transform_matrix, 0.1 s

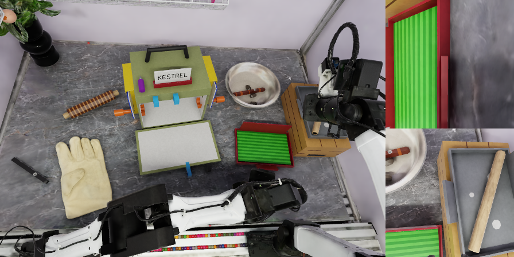R 331 -376 229, 57 -26 -78, -15 -96 21, 18. L 191 -268 48, 60 -45 -66, -71 7 -70, 19. Camera 12 22 734, 44 -10 -89, -5 -99 9
right matrix: 0.808 -0.153 0.569 0.331 0.003 -0.965 -0.264 -0.376 0.589 0.215 -0.779 0.229; gripper: 0.018
left matrix: -0.360 -0.712 0.603 0.191 -0.892 0.074 -0.446 -0.268 0.273 -0.698 -0.662 0.048; gripper: 0.019

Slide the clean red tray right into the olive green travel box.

right matrix: 0.813 -0.152 0.562 0.331 0.004 -0.964 -0.267 -0.376 0.582 0.220 -0.783 0.228
left matrix: -0.366 -0.697 0.617 0.203 -0.892 0.072 -0.447 -0.275 0.267 -0.713 -0.648 0.042; gripper: 0.018
